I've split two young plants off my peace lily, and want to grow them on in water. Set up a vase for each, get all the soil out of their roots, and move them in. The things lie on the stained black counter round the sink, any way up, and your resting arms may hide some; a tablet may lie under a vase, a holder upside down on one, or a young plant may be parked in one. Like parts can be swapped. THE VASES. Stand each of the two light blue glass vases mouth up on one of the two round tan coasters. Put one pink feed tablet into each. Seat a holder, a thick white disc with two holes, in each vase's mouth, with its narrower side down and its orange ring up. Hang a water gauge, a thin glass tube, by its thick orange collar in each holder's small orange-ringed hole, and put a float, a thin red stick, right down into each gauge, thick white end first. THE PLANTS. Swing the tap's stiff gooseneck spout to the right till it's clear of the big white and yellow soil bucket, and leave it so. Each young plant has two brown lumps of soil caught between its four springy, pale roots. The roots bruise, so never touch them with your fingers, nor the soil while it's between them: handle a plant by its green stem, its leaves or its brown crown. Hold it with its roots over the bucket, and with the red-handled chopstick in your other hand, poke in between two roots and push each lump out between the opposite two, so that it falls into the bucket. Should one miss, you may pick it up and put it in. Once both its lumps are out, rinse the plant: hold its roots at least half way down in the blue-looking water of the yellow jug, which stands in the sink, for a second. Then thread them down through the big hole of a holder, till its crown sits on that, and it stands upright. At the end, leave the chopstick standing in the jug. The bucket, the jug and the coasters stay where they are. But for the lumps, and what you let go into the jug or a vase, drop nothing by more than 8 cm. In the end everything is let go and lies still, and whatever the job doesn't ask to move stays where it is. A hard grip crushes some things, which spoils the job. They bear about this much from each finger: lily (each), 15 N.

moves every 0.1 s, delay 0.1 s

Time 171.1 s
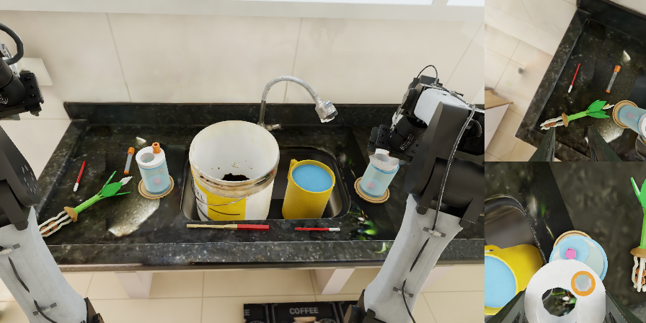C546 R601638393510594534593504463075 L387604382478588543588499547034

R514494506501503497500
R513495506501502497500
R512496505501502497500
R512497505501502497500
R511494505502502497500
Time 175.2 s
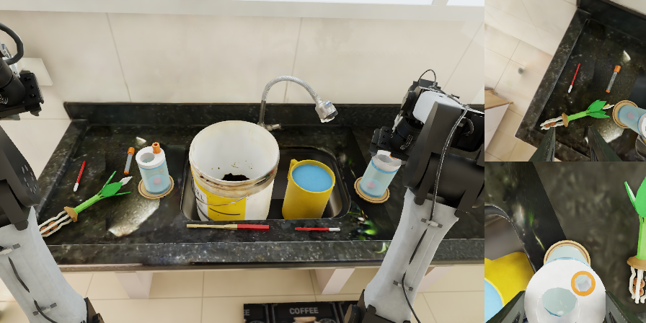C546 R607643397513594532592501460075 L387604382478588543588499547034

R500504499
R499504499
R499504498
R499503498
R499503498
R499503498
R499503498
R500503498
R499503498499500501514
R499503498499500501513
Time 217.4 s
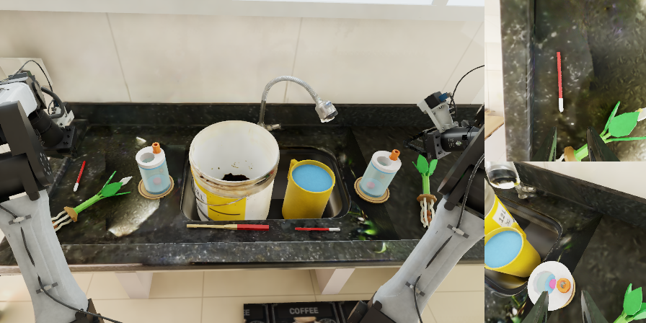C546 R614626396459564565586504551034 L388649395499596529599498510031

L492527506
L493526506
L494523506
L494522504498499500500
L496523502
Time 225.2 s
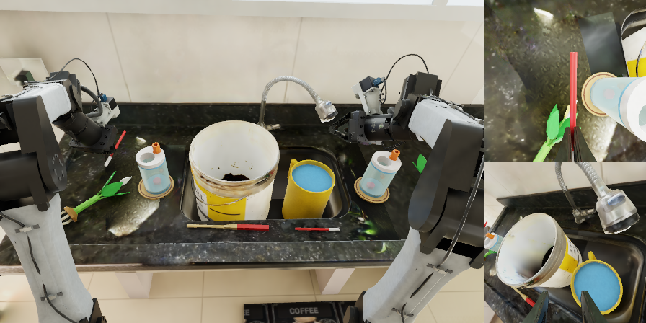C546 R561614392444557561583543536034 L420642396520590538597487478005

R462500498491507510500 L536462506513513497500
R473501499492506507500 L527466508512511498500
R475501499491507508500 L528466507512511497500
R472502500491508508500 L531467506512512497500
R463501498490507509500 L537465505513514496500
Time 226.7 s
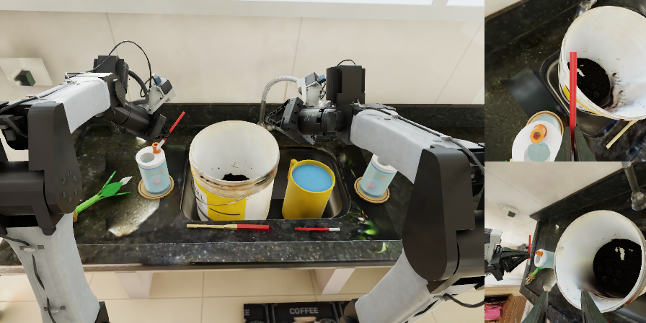C546 R520607389434549557569570518034 L460626396548576544578486439005

R502507505495507501500 L535475502513513495500
R502506504497505500500 L541475502513515495500
R501506504498504499500 L547476500513516494500
R501506503498503499500 L547478501514516494500
R500505503 L545481500513516494500
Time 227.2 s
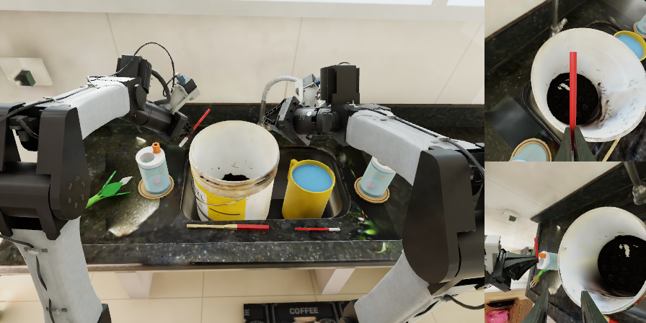C546 R519607389436550558568573513034 L476623396559568543566490426005

R500504502 L544484499513516494500
R499504502 L544488500513516494500
R499504502 L542493499511516494500
R499503501 L530495500508512496500
R500504501 L525500501506510496500
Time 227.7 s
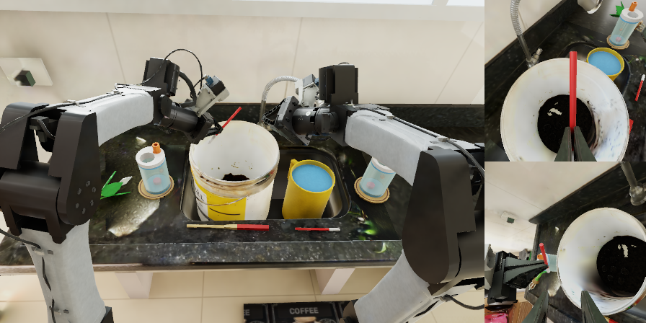C546 R519608389437550559568572511034 L494620394571558540551497414005

R500503501 L521503503505509497500
R500503501 L521505502504509497500
R500502501 L519503503504508497500
L516500504505507497500
L514500504505507498500
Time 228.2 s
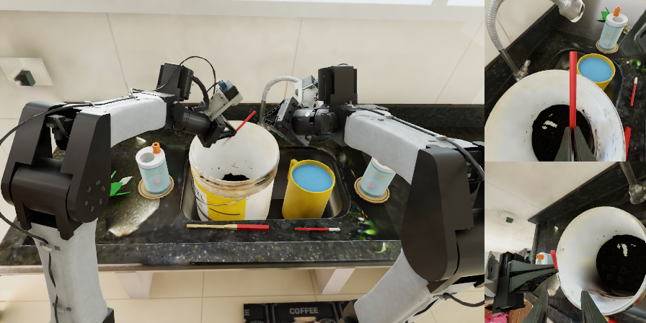C546 R519609389437551559568572511034 L502621394576555536543500410005

L512500504504506498500
L512500504504506498500
L512498505505505498500
L512497505505505498500
L508497505504505498500
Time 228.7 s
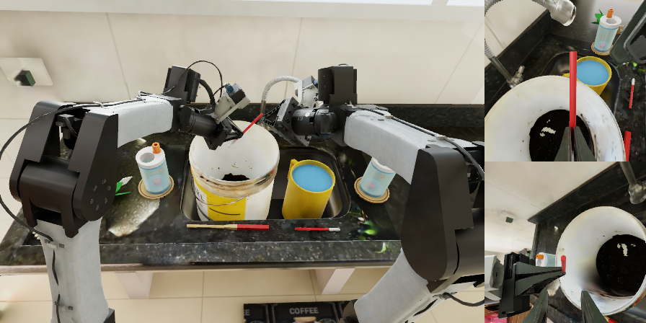C546 R519609389437551559568572510034 L506622393578553534539501408005

L505498506503504498500
L503497507504503498500
L502495507504503499500
L502495506504502499500
L502495506503502499500
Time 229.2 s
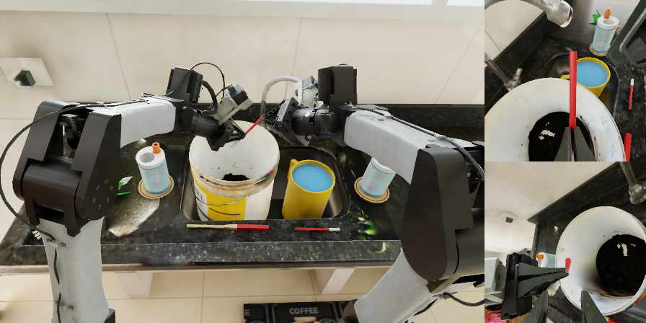C546 R519609390437551559568572510034 L507623393579552533537501407005

L502495506503502499500
L501494506503501499500
L501493505503501499500
L501493503
L500496502
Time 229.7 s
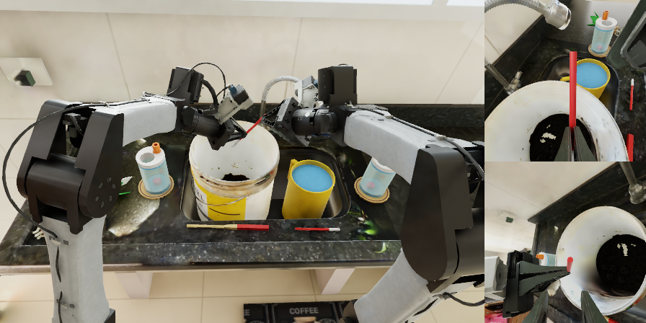C546 R519609389437551559568572511034 L508622394580551532535503407005

hold
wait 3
R497503508
R494505514
R493507516
R494503511
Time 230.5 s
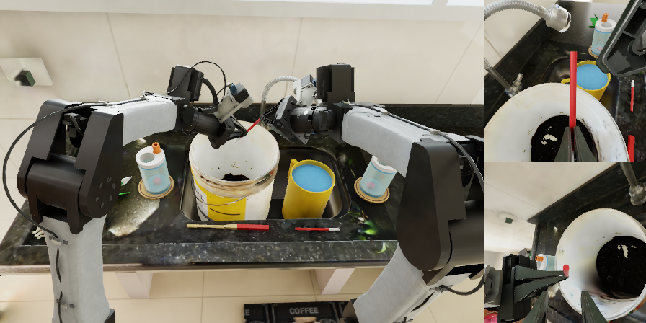C546 R518610392437551558568572510034 L508621394580551532535504406005

R493500509
R494499510
R494500510
R494502510
R494502510
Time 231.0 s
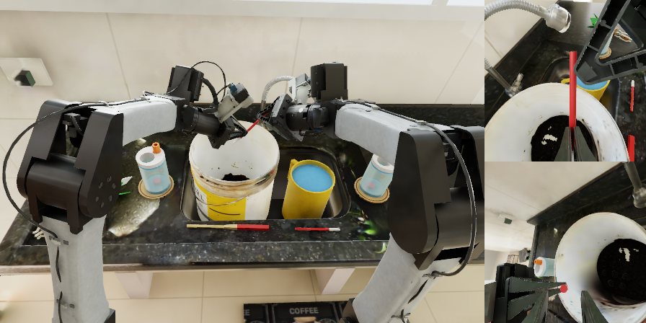C546 R517611396436551557568573511034 L508621394580551532535504406005

R495501510
R496502509
R497501506
R498500504
R498499503
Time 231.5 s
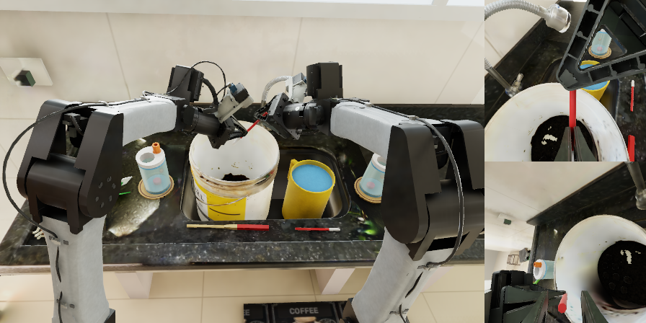C546 R515612398436551557568573511034 L508621394580551532535504406005

R499499503502502499500
R498499503502502499500
R499499502
hold
hold
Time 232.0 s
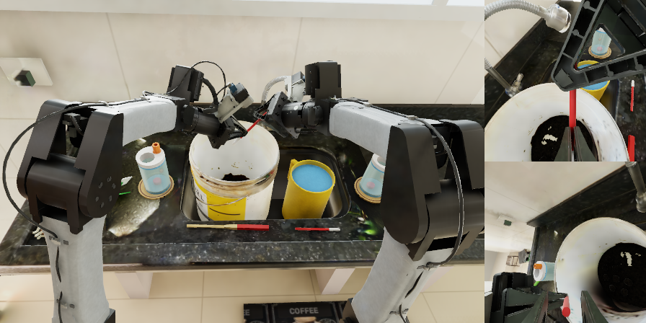C546 R515612399437551558568572511034 L508621394580551532535504406005

hold
R500501499500500500495
R500501499500500500495
R499501499500500500490
R500502498499500500490
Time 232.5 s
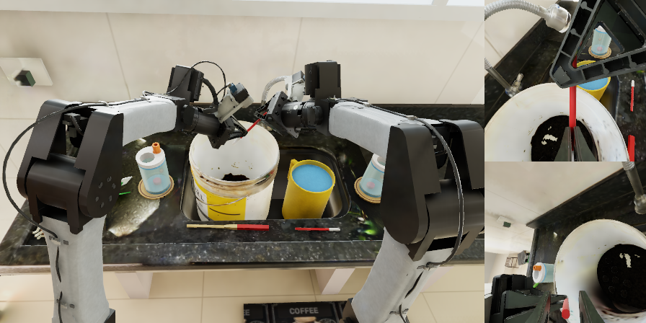C546 R515611400437550559569572511028 L508621394580551532535504406005

R500502498499500500490
R500502499499500500490
R500502499499500500491
R500502499499500500493
R500502499500500500495
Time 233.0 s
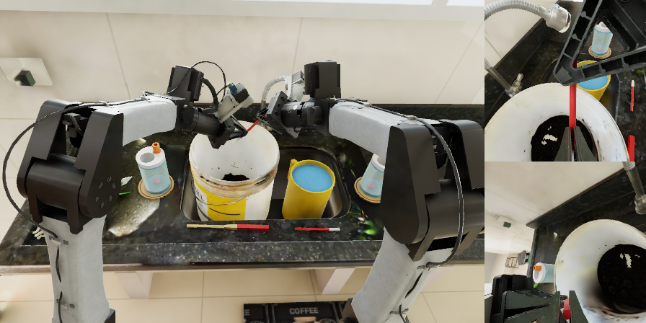C546 R515611400438551560569572511008 L508621394580551532535504406005

R500501498500499500495
R499501498499499500495
R499501498499499500495
R499501498
R499501498500499500505
R499501498
R499501498
R499501498
R499501498
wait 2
L500500500500500500526
L500500500500500500526
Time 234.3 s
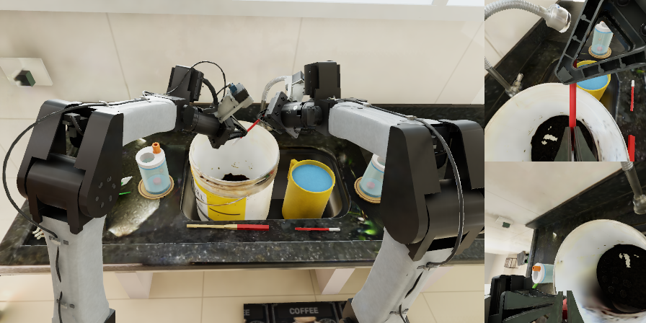C546 R515612399438551559569572511005 L508621394580551532535504406010

L500500500500500500514
R501496503
R502496503
R502496503
R502496503 L489490496
R502496503 L478481492
R501496503 L469470489
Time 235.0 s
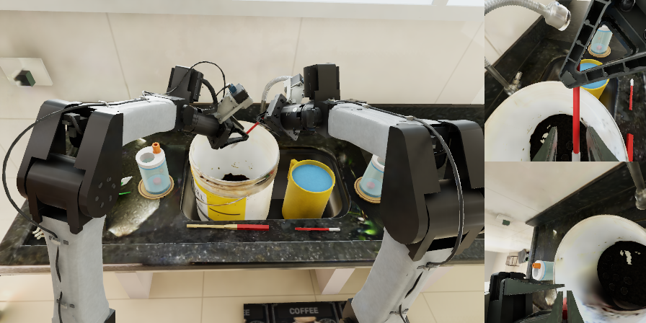C546 R515613399437551558568572510005 L507623393579552531535501406030

R502496503 L467455487505500498500
R501496503 L480455489508502498500
R501496502 L493465492508503498500
R501496502 L501478495506503498500
R501496502 L501483496504502498500
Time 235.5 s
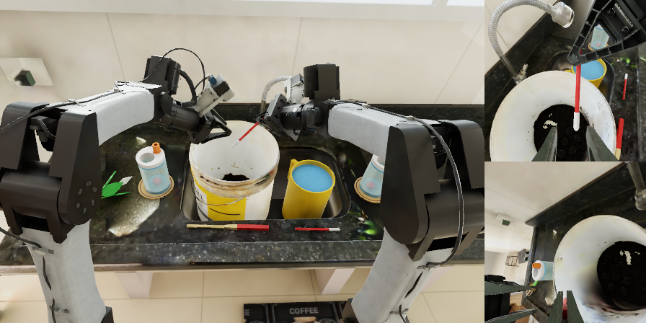C546 R515613399437552558569572510005 L497616391579553532537501407030

R501496502 L501483497504501498500
R501496502 L501483497504501498500
R500496502 L500484497503501499500
R500497501 L500488498503501499500
L500493499
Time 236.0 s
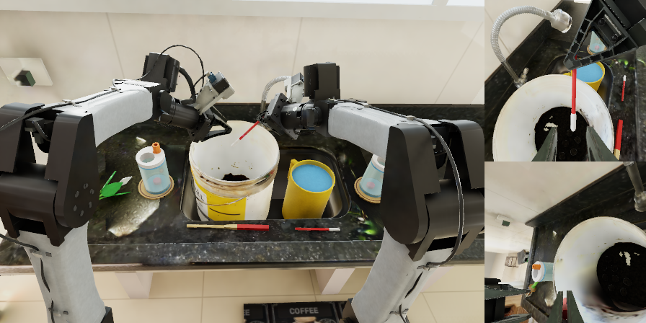C546 R515612399437551559569572511005 L497613390580551532536503407030

L500497501
hold
L499499501
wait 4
R516499500500503497500
R531498500501505493500
R542496500502507490500
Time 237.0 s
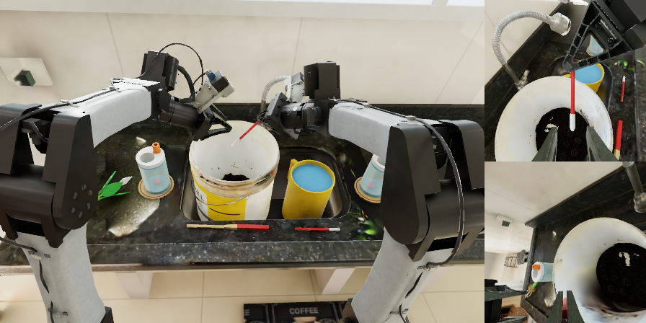C546 R516612399438552559570571510005 L497612390580551532535503407030

R536495502503506492500
R536496501503506491500
R538498499502506490500
R544498500502507488500
R548497500503507487500
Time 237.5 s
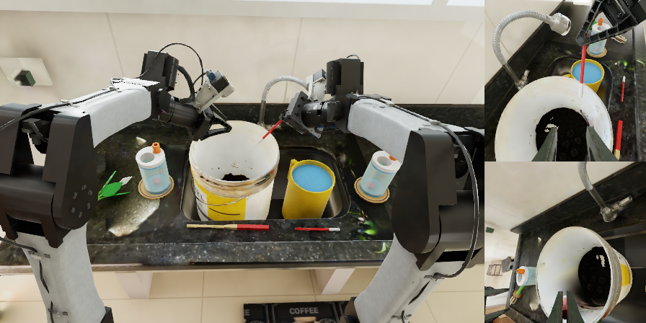C546 R531611399450557565578563505005 L497612390580551532535503407030

R548496500503507487500
R547496500503507487500
R547496500503507487500
R547496499503507486500
R547496498503507487500
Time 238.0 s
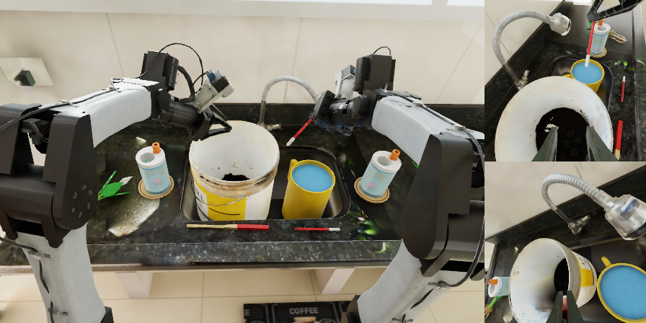C546 R549609399466561572587550499005 L497612390580551532535503407030

R547496498502507487500
R548497498502507487500
R547497498502507487500
R547497497502507487500
R547496497502508487500
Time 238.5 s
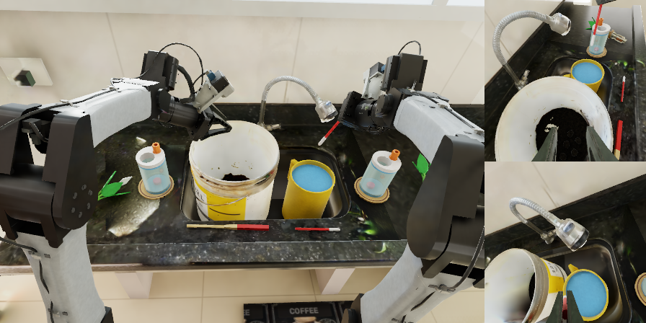C546 R567608399483562577593536492005 L497612390580551532535503407030

R547495498502507487500
R548494498502507487500
R548494499502507486500
R547496499502508487500
R547499499501508487500
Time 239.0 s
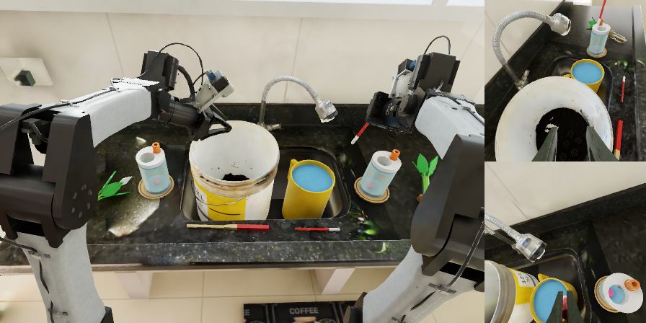C546 R585605398501560580597520484005 L497612390580551532535503407030

R549501499500508488500
R547504499499508488500
R534509500498505492500
R528516501496504494500
R527519502496504496500
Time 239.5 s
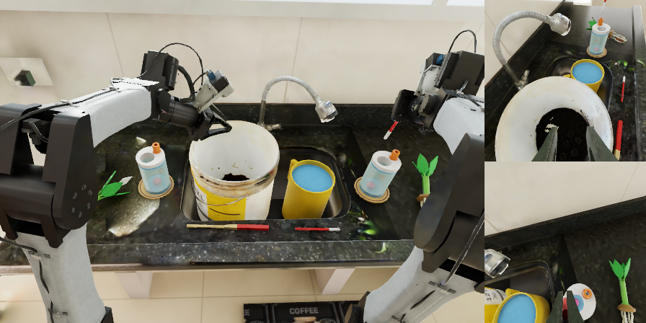C546 R601601397517554582597506476005 L497612390580551532535503407030

R528518502496504496500
R525518501496504497500
R521516502497504497500
R515518503496503499500
R511521503495502501500
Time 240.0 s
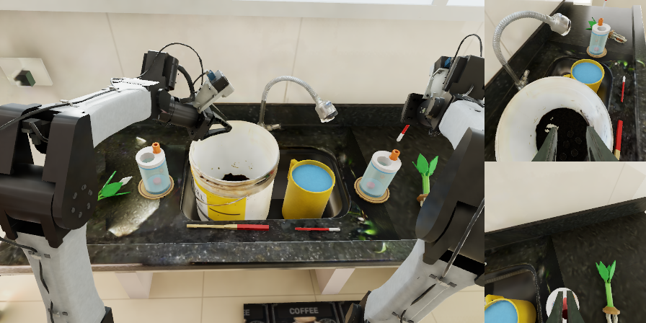C546 R609602398523553581596500472005 L497612390580551532535503407030

R508524503495501502500
R508524502495501502500
R507525502495501503500
R507524501495501503500
R506521501495501503500
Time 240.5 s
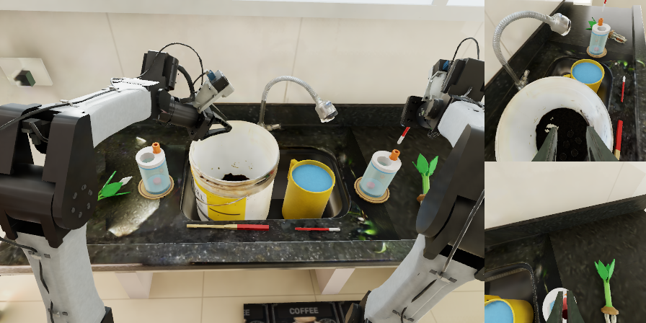C546 R610605399524555580596499472005 L497612390580551532535503407030

R506518501496501502500
R505517501496501502500
R505517501497501502500
R505517501497501502500
R504514500497501502500
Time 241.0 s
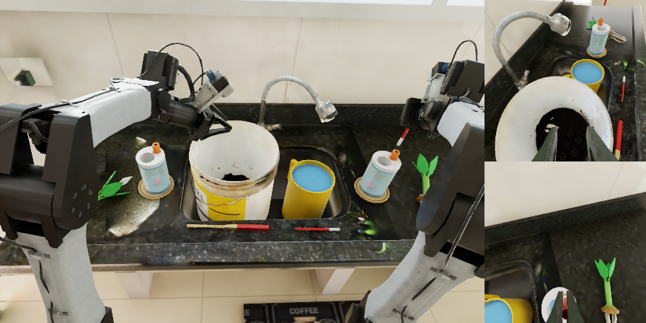C546 R610607399524556579596499472005 L497612390580551532535503407030

R503509499
R501504499
R500502499
R499502500
hold
R500502500
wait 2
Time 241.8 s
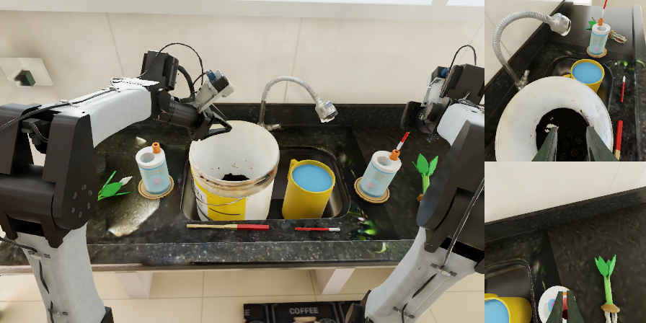C546 R611610399524558578596500471005 L497612390580551532535503407030

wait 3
R501500501
hold
hold
R501497501
R501496501
R501497501
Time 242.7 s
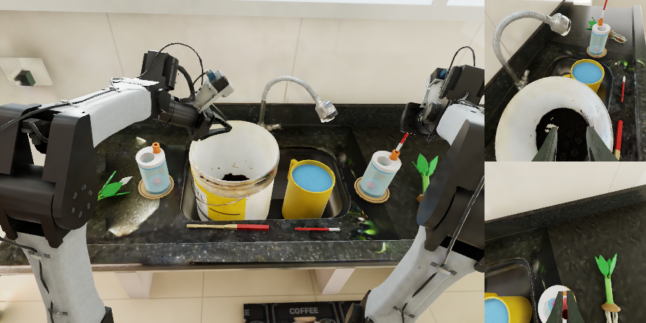C546 R611611399523559577596500471005 L497612390580551532535503407030

hold
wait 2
R501502500
R501504501499500501500
R500506501
R500507501
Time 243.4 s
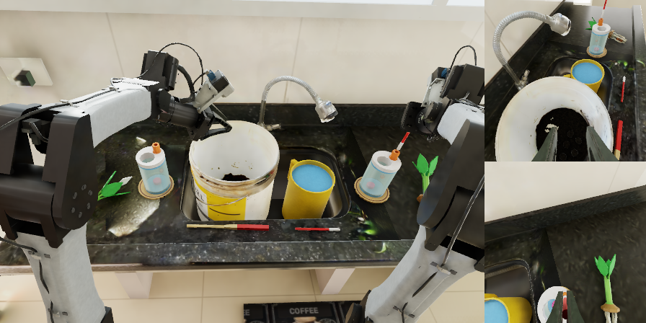C546 R612611399524559577596500471005 L497612390580551532535503407030

R500506501
R500507501499500501500
R500509501
R500508501498500501500
R500508501
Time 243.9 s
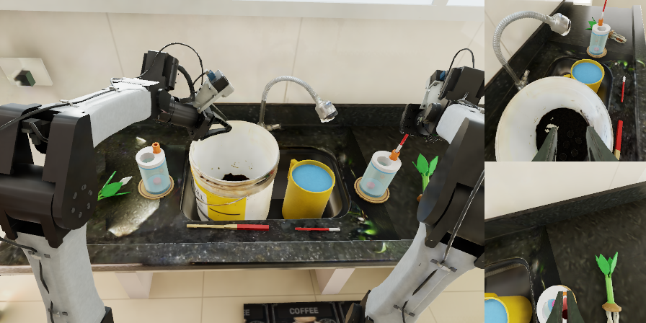C546 R612613400523560576596501471005 L497612390580551532535503407030

R500507501
R500505500
R499503500
R499503500
R499503500
R499502500
R499503500
R499503500
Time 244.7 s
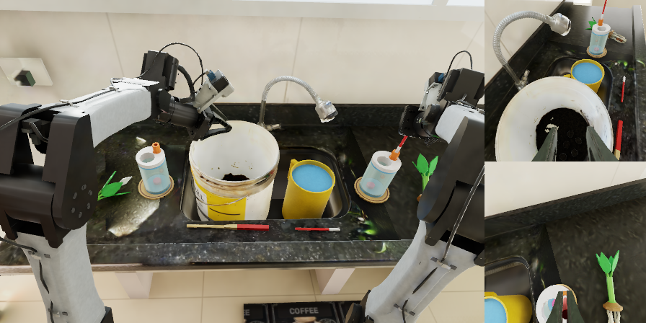C546 R612614400523561576596501471005 L497612390580551532535503407030

R499503499
R499504499
R499504499
R499504499
R499504499
R499504499
R499503499
R499502499
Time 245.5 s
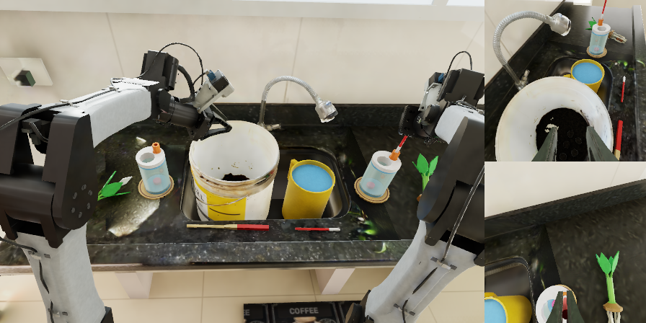C546 R612614400523561576596501471005 L497612390580551532535503407030

hold
hold
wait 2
R500501502
R501501503
R502505504
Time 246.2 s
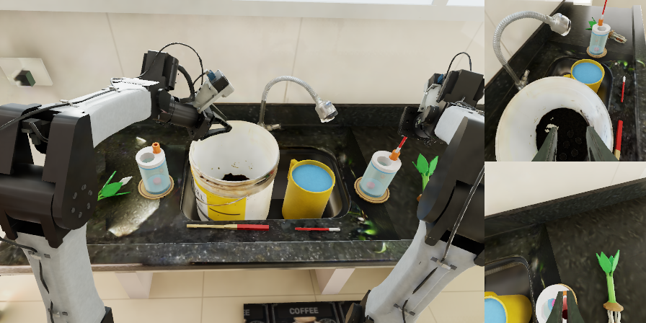C546 R612615400523561576596501471005 L497612390580551532535503407030

R502507504
R501510503498500501500
R501513502497500501500
R501517503496500502500
R501518503496500502500
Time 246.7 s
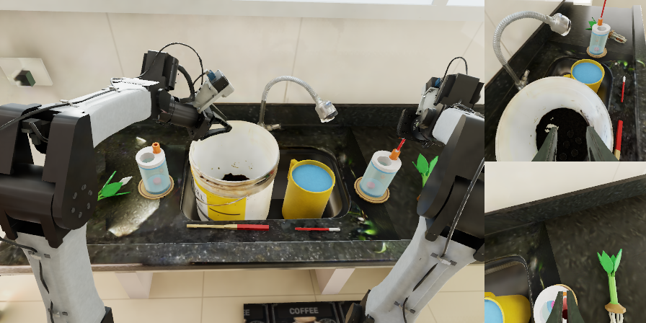C546 R613619401522563575596501471005 L497612390580551532535503407030

R500511502
R500507502
R500506501498500501500
R500509501
R500509501
